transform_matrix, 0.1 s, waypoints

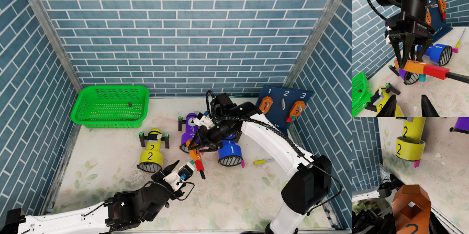R 276 -25 223, -15 70 -70, 12 -69 -72, 40. L 192 29 247, 81 -52 -27, -59 -69 -43, 33. Camera -106 45 886, 63 0 -78, -1 -100 0
right matrix: 0.982 0.122 -0.147 0.276 0.191 -0.686 0.702 -0.025 -0.015 -0.717 -0.697 0.223; gripper: 0.040
left matrix: -0.036 -0.587 0.809 0.192 -0.510 -0.686 -0.520 0.029 0.860 -0.431 -0.274 0.247; gripper: 0.033

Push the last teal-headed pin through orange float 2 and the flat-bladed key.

right matrix: 0.977 0.198 0.074 0.292 0.093 -0.719 0.689 -0.071 0.189 -0.667 -0.721 0.242; gripper: 0.000
left matrix: 0.010 -0.587 0.809 0.198 -0.550 -0.679 -0.485 0.060 0.835 -0.441 -0.330 0.230
